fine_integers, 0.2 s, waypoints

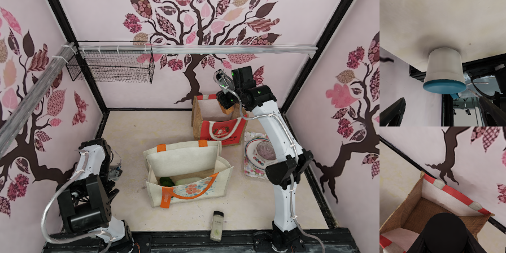R 516 -100 334, 72 28 -63, 54 -80 26, 43. L 148 419 118, -44 26 -86, -46 -89 -3, 95. Camera -124 68 896, 64 -3 -77, -2 -100 2
51557,-9981,33379,-26512,-9846,-13367,4290,14815,41854,11827,-28103,6765,7635,9510

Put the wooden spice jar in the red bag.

52429,-7859,36091,-25379,-9437,-14809,3170,14338,41730,11950,-28061,6931,8023,9609
